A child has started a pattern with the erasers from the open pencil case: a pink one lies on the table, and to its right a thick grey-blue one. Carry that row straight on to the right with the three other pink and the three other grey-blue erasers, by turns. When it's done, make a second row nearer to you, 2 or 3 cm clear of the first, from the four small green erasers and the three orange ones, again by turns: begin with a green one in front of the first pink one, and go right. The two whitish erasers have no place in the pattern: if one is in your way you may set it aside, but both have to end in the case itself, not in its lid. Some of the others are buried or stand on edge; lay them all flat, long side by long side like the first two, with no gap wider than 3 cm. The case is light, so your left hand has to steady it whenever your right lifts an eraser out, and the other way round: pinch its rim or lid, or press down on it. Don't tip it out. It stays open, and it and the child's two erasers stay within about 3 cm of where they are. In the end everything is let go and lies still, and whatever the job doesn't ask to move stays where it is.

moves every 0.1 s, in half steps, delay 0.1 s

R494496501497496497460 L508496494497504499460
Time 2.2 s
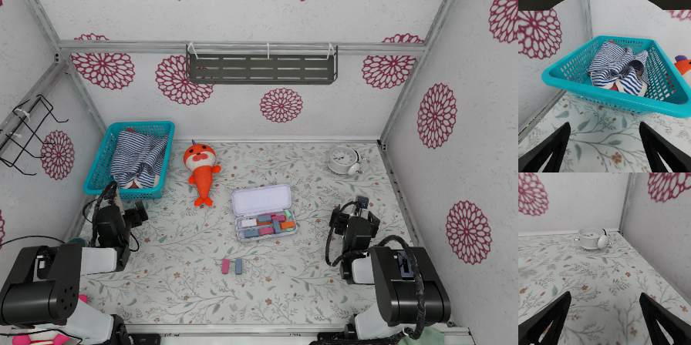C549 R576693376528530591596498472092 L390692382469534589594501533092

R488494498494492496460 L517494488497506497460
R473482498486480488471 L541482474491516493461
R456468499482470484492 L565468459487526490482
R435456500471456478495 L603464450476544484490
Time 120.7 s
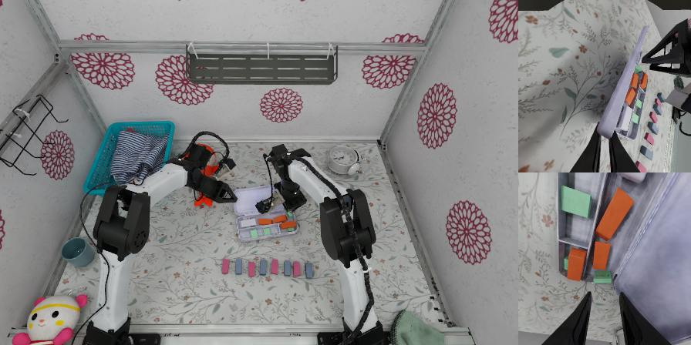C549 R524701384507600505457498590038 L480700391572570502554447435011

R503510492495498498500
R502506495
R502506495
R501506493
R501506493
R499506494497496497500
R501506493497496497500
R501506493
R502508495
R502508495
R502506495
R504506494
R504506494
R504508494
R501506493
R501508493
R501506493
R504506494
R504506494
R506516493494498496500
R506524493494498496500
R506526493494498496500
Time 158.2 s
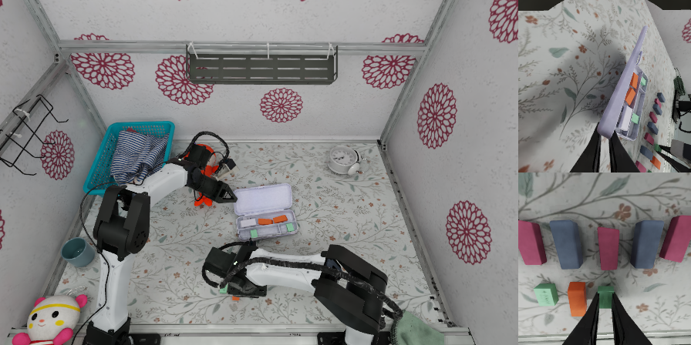C549 R492711320501599512600500492017 L480700390572570502554447435011

R498498501501500502512
R498498501501500502509
hold
hold
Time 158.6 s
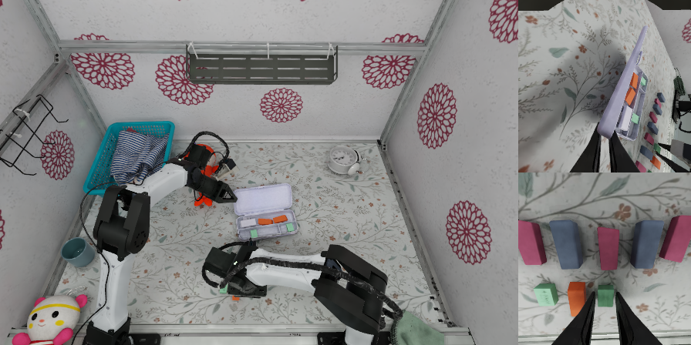C549 R492711320501599512600500492028 L480700390572570502554447435011

hold
R493480503502500504500
R487460505503498507500
R488432507503498507500
R487404510503496507500
R501392532502474504500
R521398550499452498500
R545434570496428491500
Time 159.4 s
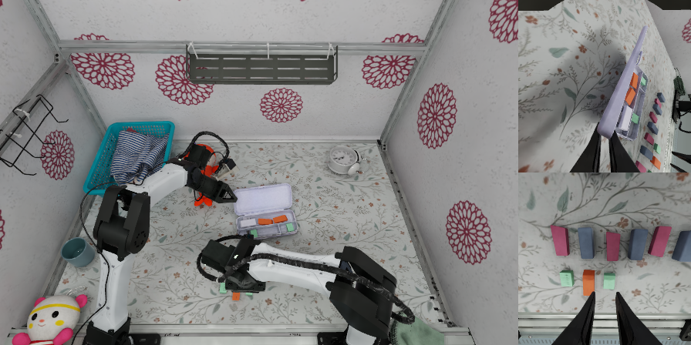C549 R491698323498599513600502500028 L480700390572570502554447435011

R555462579493412488500
R549480579492400491500
R536484580491394495500
R527486584491390499500
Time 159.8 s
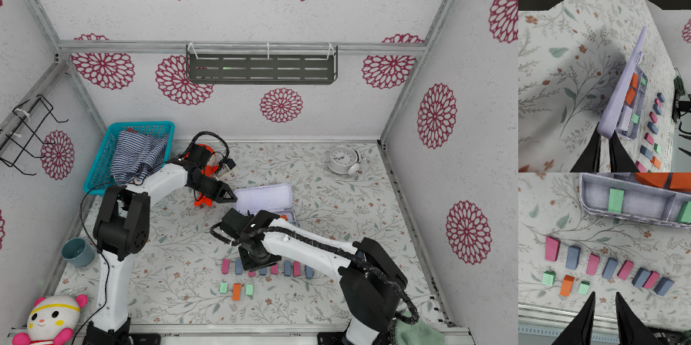C549 R502694337501599510593495537028 L480700390572570502554447435011

R524492588491388499500
R526496587489388500500
R525496585490388502500
R527494584491388504500
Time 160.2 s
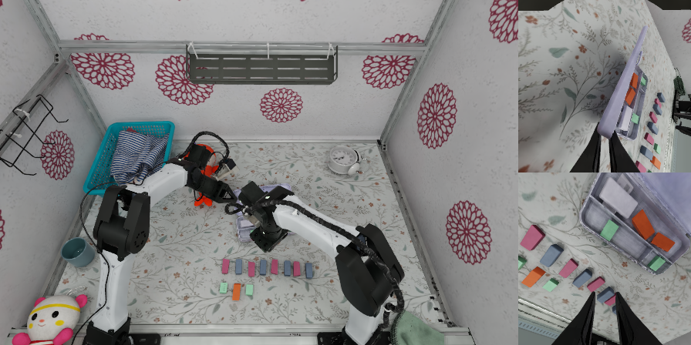C549 R509694352499600506566496575028 L480700390572570502554447435011

R527494584492388506500
R529496583492390506500
R531498583492390506500
R530508574492396506500
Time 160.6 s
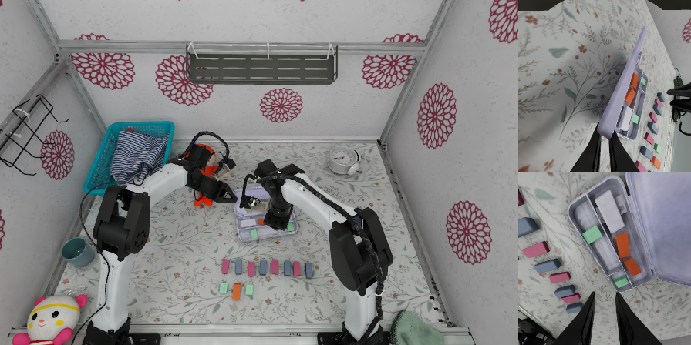C549 R515693367498600503523498597028 L480700390572570502554447435011

R529514568492400506500
R522532552493416503500
R516546539494430501500
R506548519495452498500
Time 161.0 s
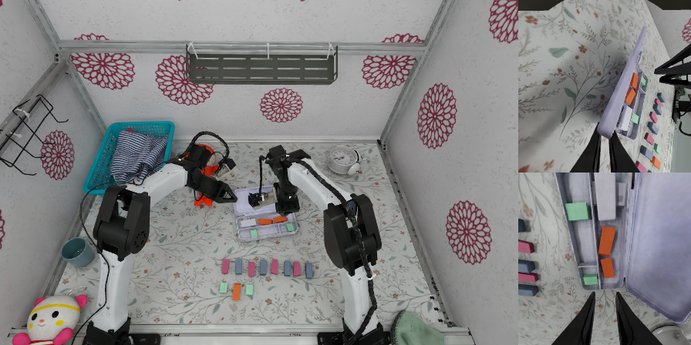C549 R520698377499600500483500599028 L480700390572570502554447435011

R499544513499468498500
R498532512502480499500
R501528506499488498500
R501522502497492499500
